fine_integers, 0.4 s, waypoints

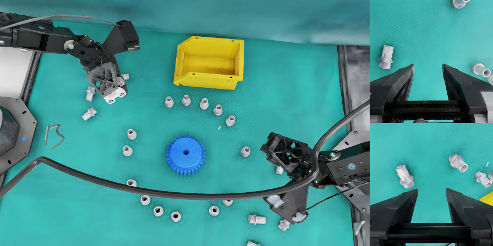R -1 -224 74, 31 24 -92, 38 86 35, 38. L 145 166 72, 3 -37 -93, -87 -47 16, 38. Camera -214 -18 801, 36 2 -93, 10 -100 1
-97,-22407,7409,6422,27840,4493,3764,14524,16600,7184,24353,-13967,3065,3757

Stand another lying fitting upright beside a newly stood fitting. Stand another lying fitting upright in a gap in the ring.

-2490,-24654,5446,2250,25091,-768,3804,20425,17146,5595,25591,-19714,-2553,3756
